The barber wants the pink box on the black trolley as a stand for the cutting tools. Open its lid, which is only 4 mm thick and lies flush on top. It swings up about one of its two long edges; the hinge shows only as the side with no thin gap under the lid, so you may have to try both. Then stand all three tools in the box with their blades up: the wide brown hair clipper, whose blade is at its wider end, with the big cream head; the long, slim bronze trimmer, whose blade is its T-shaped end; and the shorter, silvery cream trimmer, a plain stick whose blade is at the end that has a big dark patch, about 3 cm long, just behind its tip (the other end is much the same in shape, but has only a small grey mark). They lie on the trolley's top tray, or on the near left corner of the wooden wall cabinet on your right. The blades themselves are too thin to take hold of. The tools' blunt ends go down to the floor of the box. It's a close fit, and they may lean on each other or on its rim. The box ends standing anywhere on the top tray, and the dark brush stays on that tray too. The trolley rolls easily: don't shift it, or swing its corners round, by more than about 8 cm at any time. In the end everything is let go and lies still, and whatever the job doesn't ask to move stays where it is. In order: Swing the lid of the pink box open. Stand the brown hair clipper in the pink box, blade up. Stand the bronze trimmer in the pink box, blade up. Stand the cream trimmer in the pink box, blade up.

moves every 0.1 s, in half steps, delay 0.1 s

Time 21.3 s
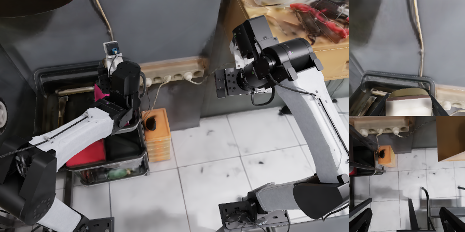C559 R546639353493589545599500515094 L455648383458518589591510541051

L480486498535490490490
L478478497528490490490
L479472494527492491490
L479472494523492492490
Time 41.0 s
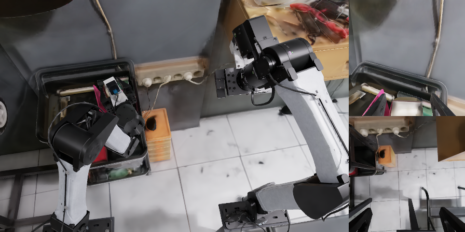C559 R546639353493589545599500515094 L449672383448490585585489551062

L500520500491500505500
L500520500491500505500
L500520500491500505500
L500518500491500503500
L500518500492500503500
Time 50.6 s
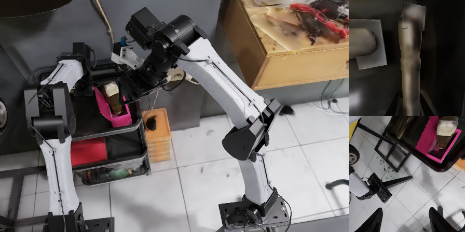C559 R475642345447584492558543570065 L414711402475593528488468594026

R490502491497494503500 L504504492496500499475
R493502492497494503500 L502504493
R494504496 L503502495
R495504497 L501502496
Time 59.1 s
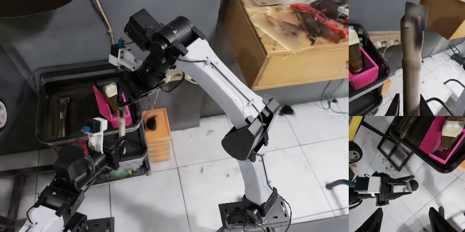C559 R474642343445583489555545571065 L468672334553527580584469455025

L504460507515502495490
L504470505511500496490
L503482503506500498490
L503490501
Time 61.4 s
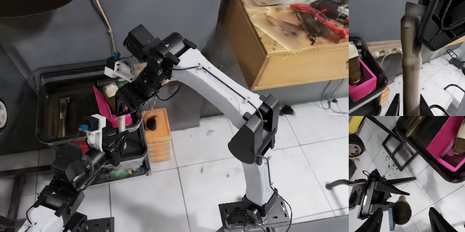C559 R470653343442579483543548576065 L469667335554520582583471452025

R487496498505488515500
R487496498503490516500
R489494498503490514500
R491496497502492512500
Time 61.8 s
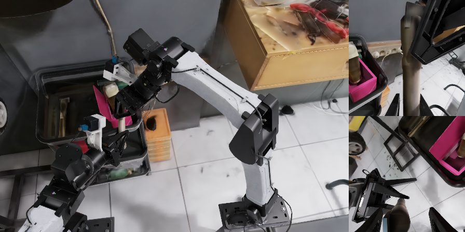C559 R469655342440578481539549578065 L469667335554520582583471452025

R491492499502494512500
R493490498501496510500
R493488498501496510500
R494484500503496509500
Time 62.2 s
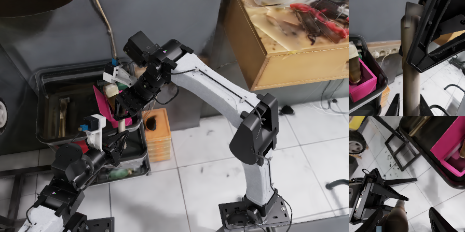C559 R468656342440577480537549579065 L469667335554520582583471452025

R495484497501496510500
R495486497501496508500
R497488499503496508500
R498492501502498506460
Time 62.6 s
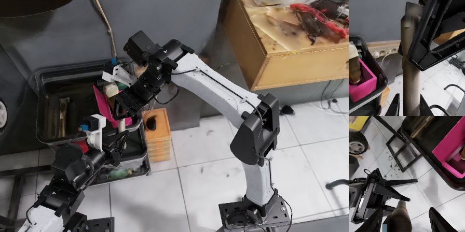C559 R468655342438576480535550579065 L469667335554520582583471452025

R499496503501500504460
R501498502500500500460
R501502504500500500472
R501500504500500500473
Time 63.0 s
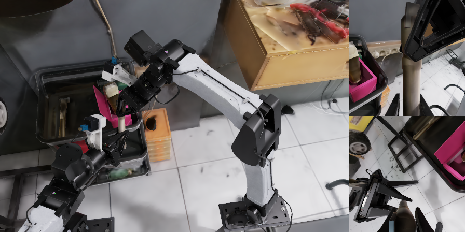C559 R468654341437575479534550580027 L469667335554520582583471452025

R501500504500500500473
R501500502
R501502502
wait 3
L500500500500500500525
L500500500500500500525
L500500500500500500522
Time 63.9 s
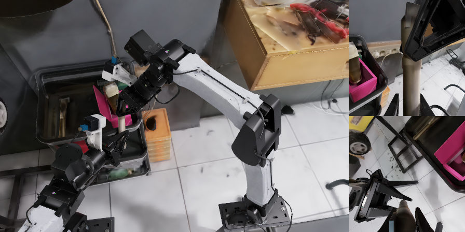C559 R468654342437575480533550580027 L469667335554520582583471452037

R497502497
R496500493
R496500493
R497500497 L494514475492508503500
R497500497 L488526447487514506500
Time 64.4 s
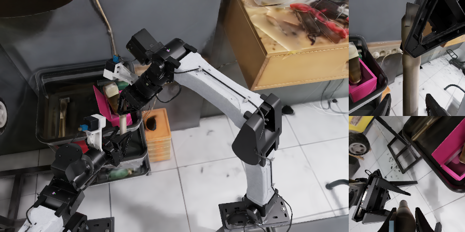C559 R468654343436575480534550580027 L469667335554520581583471452048

R497500497 L488534439484516508500
R497500497 L466530461485504511500
R497500497 L445534487480492515500
L437530502480486517500
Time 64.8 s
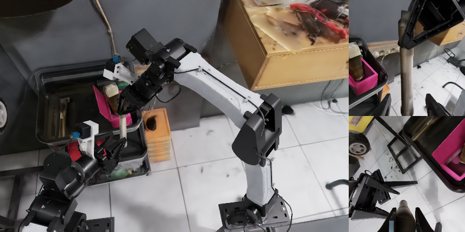C559 R468654343436575480534550580027 L464665329554521581583472451048

R507500515505512496490 L441528512478486516500
R517498530513524494490 L446540520474488517500
R519496538517528494490 L451548523469488515500
R526490546525534494490 L448554526467488515500
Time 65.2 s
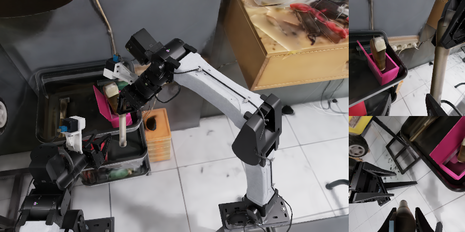C559 R468655344437576483538549579027 L452668333542532585590474466048

R531478553530538496490 L443546530467486515500
R529476549528536497490 L448534526473488513500
R526478552530538496490 L442536528471486514500
R523482556532542495490 L436538528468482517500
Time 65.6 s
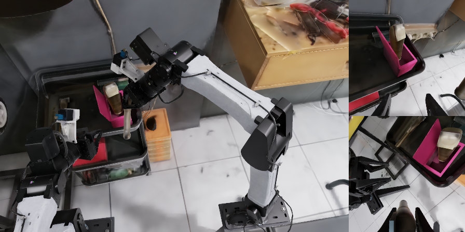C559 R472653349438579500551540576027 L444674338532548581594475478048

R518488549528536497490 L441534524472484516500
R515488550530538496490 L436538528467482515500
R510486554533542497490 L429542526463480517500
R508486550531538498490 L434534524469482515500
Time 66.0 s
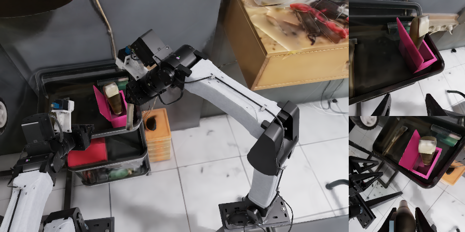C559 R474653353443580517564530571027 L435678344521562575597479490048

R502488550531540498490 L431536526467482515513
R499488553531542498490 L429544522465482514513
R496490552531542498490 L431544521465482514507
R490500552531542498490 L431552521463482515500
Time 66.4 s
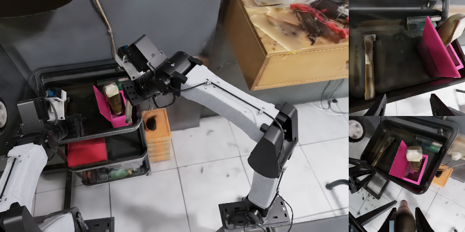C559 R472653357448579534574521564027 L424681352510573567599485502061

R484512554530542494490 L430556519462484513500
R481522555529544492490 L427562520461482511500
R467534553527540491490 L434564516463484510500
R460524551528536495490 L447562512468488506500
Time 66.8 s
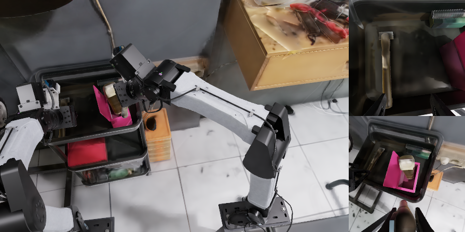C559 R469655360457576549583513554027 L414687359499583556599492513061

R459510548527532499490 L460556505472492505500
R467500545526528502490 L465550501476494504500
R475496540524524502490 L472544497478494503500
R481496538522522501490 L477538493481494500500
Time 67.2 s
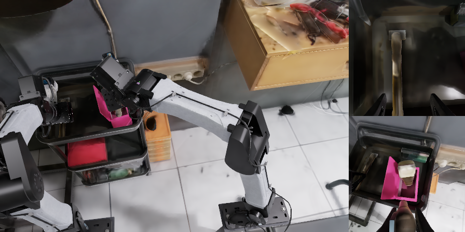C559 R461660363465574558589506546027 L408693363494588548598497518061

R486496532519520500490 L480536490481496500500
R485496530517518501490 L481536487483496499500
R494498525515516499490 L487532485485496499500
R498498526513514500490 L489532485485498499500
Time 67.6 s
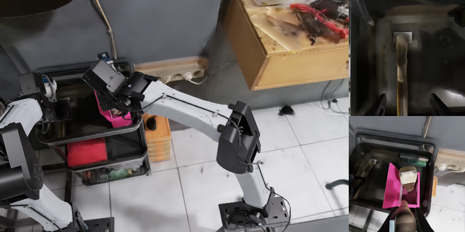C559 R458661365468571562591505542027 L405695365492589545598499519061

R499498523513512500490 L487532485485496499500
R499498523513512500490 L485534488482496498500
R499498522510510499490 L489532485484496497500
R499496522511510501490 L492528482486498496500
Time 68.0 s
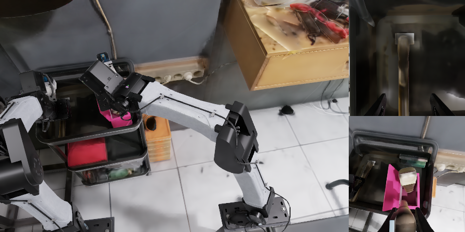C559 R458661365469571564591504540027 L404696367492590543598499520061

R501496521511510501490 L494526477487498498500
R504498518510510499490 L496524476487498498500
R504498518510510499490 L497524478487498498500
R503498516508508499490 L497524478488498496500
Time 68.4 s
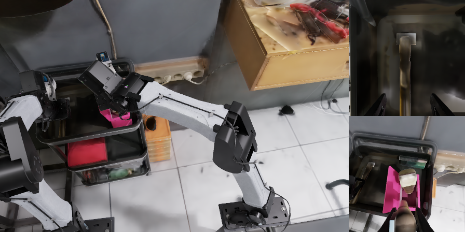C559 R457661366470570565592504539027 L404697367491590542598500520061

R500498513506506500490 L498522482491500497500
R501496508 L497516486493500498500
R499496504 L501508491
L503506495
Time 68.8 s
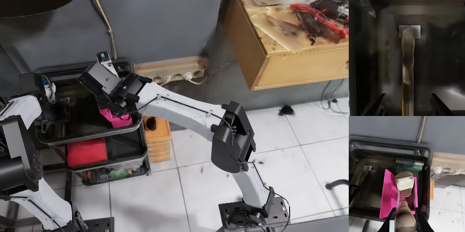C559 R458661368472568568593502536027 L403699365492592538598500521061

L503504497
L501504497
L501504497
L501504497
L501504497
L501504497
L501504497
hold
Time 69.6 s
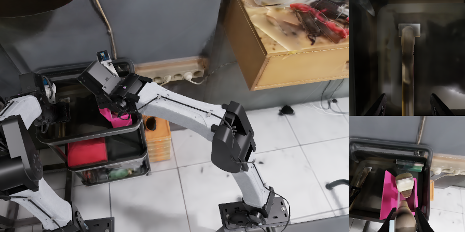C559 R457661368472567569593502536027 L403699364492592538598500521061

hold
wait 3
R491518497504500505490 L497522509504500501500
R483536493509500508490 L495544516507500502500
R486560490508500506490 L497562516503500501500
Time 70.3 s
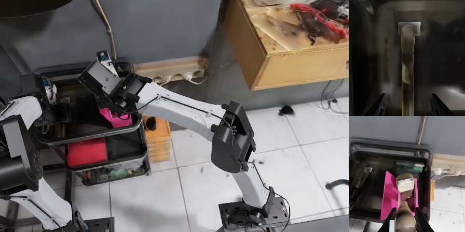C559 R457662368471566569593503536027 L403701364492592538598500521061

R497566491506502504490 L498562513500500500500
R501548497506502506490 L497534516
R505538503506504506490 L497512516507500502500
R508538499506504504490 L497496516507500502500
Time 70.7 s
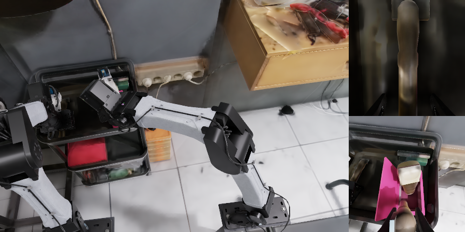C559 R456675365471567568593502537027 L403712364493593535598500521061

R511542496504504501490 L498494513507500502500
R511532496 L499494509
R510520499 L501496508
R509512497 L500496506
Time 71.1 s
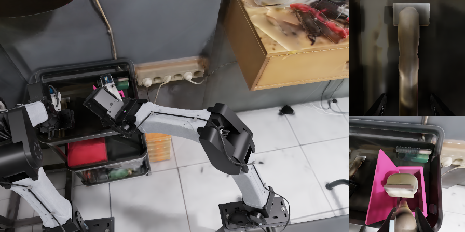C559 R456680365471566570593502537027 L403712365492593537598500521061

R512510498 L500496506
R512510498 L501498504500500500460
R512510498 L501498502500498500460
R512508498 L501498502500498500460
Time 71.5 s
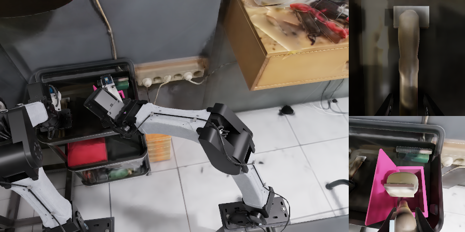C559 R456681365471565570593503537027 L403711365492592537598500521036

R512508498 L498498501500498500471
R512506498 L500498500500500500472
R509502497 L501498502500500500472
R507500496499500496516
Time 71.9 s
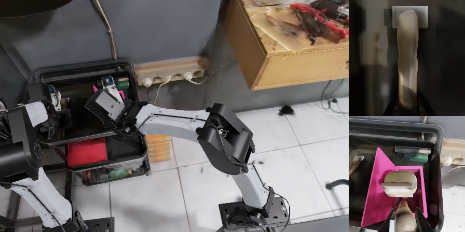C559 R456682365471565571593502536027 L403711365492592537598500521029

R507498496499498496516
R507498496497498497515
R504496499
R502492499
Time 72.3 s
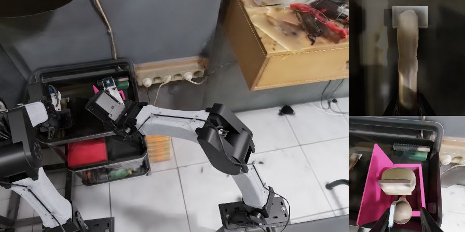C559 R457683365473566570593501536042 L403711365492592537598500521029

R498488501
R496488501 L504472492495500497490
R496488501 L507446483490500495490
R504474488501500502500 L508420493496500493490
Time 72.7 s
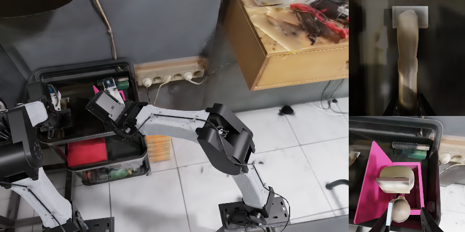C559 R458683364473567570593500536042 L403711365492593536598500521029

R514462474499500498500 L508404506504500494490
R518458466 L507404515511500496490
R519450458497498499500 L518388521527500493490
R521450455497496499500 L529372522539502491490
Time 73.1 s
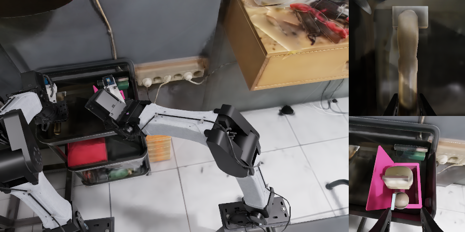C559 R459677361472566569593501537042 L403700366493593535598499522029

R548450461495492497500 L544366513550504485490
R572448463493488498500 L556368504558508483490
R587458471487486498500 L559396495553510482490
R585466478484484497500 L556414498549512482490
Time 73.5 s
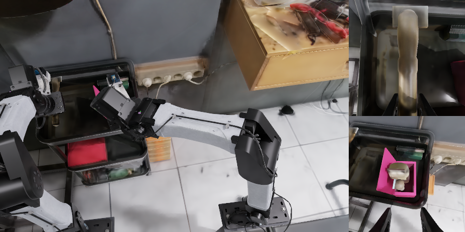C559 R466665354467567567591503541042 L408683366498584554597489520029

R580480488484484495500 L548422505547512484490
R559466493481480500500 L553412506552514485490
R538440494480474509500 L558400504560518484490
R489434493481472513500 L558396504561518486490
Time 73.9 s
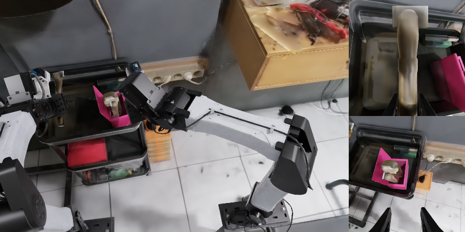C559 R479656353462570561588509546042 L415675364507574567597478514029

R449432492484470514500 L554400505559520487490
R422448486485468511500 L549408507555520488490
R413474485481466506522 L552416504553522488490
R415494484480466503522 L552418499556524490490
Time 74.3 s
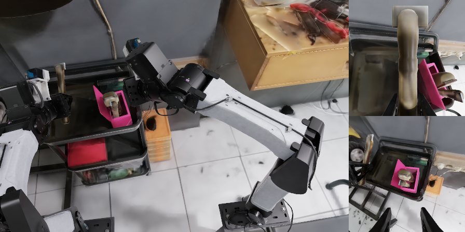C559 R475639354447566553581521555047 L421666362516557581595470503029

R423498484479470501512 L550418498552522493490
R435478494487474506500 L550418498553524495490
R445464506492480509500 L549416496554524497490
R450456515496482512500 L550420492554526497490
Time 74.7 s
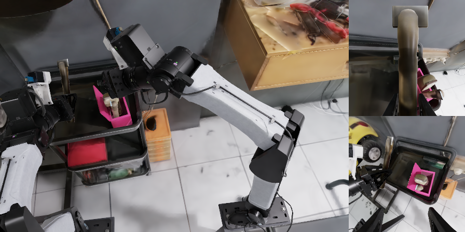C559 R465632353437566542572528564063 L427660361524542587593465491029

R463480515496488508500 L558424485558530497490
R475512513496492499500 L567422480565534497490
R484536508494494494500 L571428474565538499490
R484538510494496494500 L571428472566538501490
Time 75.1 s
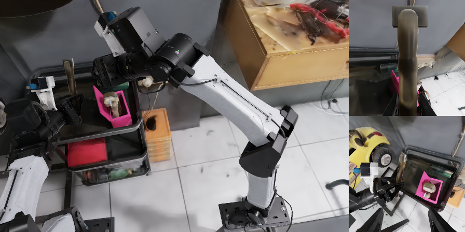C559 R461623353431561539567532567063 L434658359535525590590463475029

R482534510494496496500 L566430471567538505490
R481534513496498495500 L566436469563536506490
R483528512 L561448469559536507490
R488516508 L557450468555532507490
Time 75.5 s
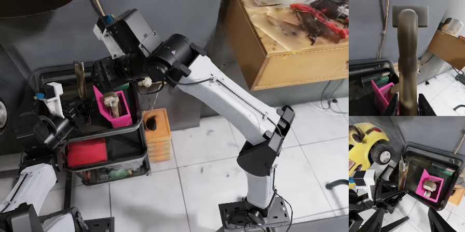C559 R460627353432564537567532568063 L442656356549506587583468455029

R495498504 L543450471547524507490
R501486502 L533458474538518506490
R503484501 L526466477530514507490
R503488501 L521484482521512506490
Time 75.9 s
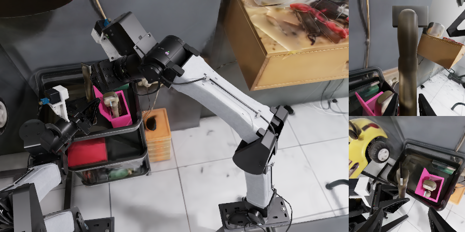C559 R459629354433565536567531567063 L448654355558494581578475443029

R502488499 L520494483514510504490
R500490500 L518498485514510504490
R499490498 L518498485511508502490
R500490500 L518500485511508502490
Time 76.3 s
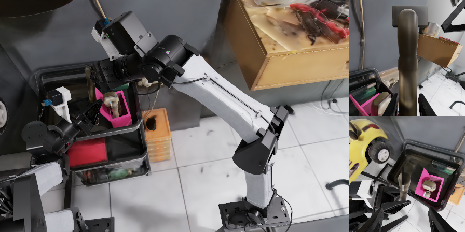C559 R459629354433565536567531567063 L449655355561493579576475440029

R499492498 L516492484512506504490
R501494497 L512488485514506504490
R502496499 L508484485514504504490
L508486487512504504490
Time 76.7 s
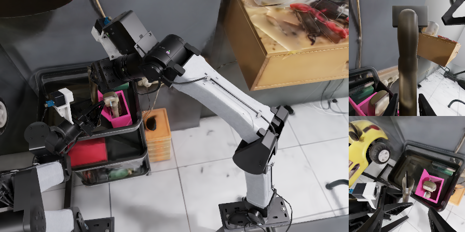C559 R459628355433564536567532568063 L450657355562493578575475438029

L508486485512504504490
L508486487512504504490
L506486487511502502490
L504488492509502503490
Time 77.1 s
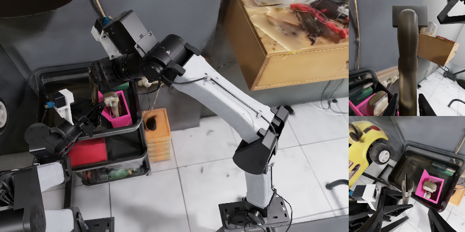C559 R459628355432564537566532568063 L451656354563492577574477437029

L503490495
R500506500 L501494497
R500508500
R500508500
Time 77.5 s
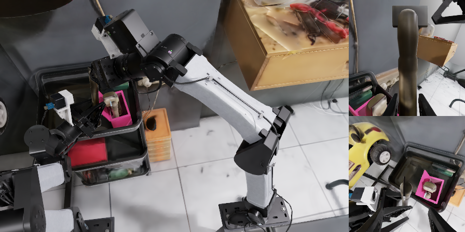C559 R459627354432563537566532568063 L451655353564490576574480436029

R498508501
R498504501
hold
hold
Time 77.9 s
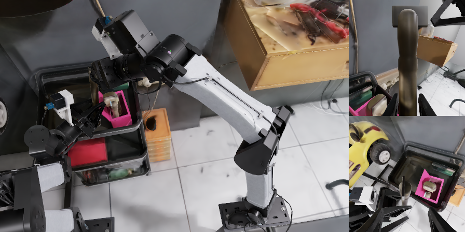C559 R459628354432564537566532568063 L451655353564489576574480435029

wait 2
R483512512503500501500
R469518521508502504500
R459524529509502503500
R467528526507502502500
R468536523
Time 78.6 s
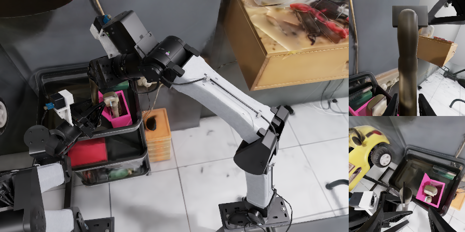C559 R457627356430560539566532568063 L451655353564489576574480435029

R472542516503502495500
R473544515502500493500
R475546513499500492500
R476544510499500492500
